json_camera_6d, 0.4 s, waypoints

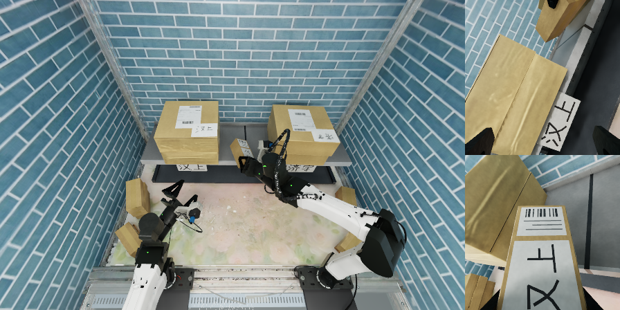R 58 21 776, -49 -40 78, 80 15 58, 60. L -168 134 719, 45 -71 54, 41 70 58, 91. Camera 881, 2 -64 -77
{"right": {"position": [0.058, 0.021, 0.776], "rotation": [0.345, -0.905, -0.248, 0.803, 0.148, 0.578], "gripper": 0.060}, "left": {"position": [-0.168, 0.134, 0.719], "rotation": [0.792, 0.044, -0.608, 0.409, 0.702, 0.583], "gripper": 0.091}}

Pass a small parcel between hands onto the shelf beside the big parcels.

{"right": {"position": [0.036, -0.040, 0.837], "rotation": [0.030, -0.915, -0.402, 0.999, 0.016, 0.037], "gripper": 0.019}, "left": {"position": [-0.254, 0.149, 0.731], "rotation": [0.660, -0.553, -0.508, 0.740, 0.595, 0.313], "gripper": 0.092}}
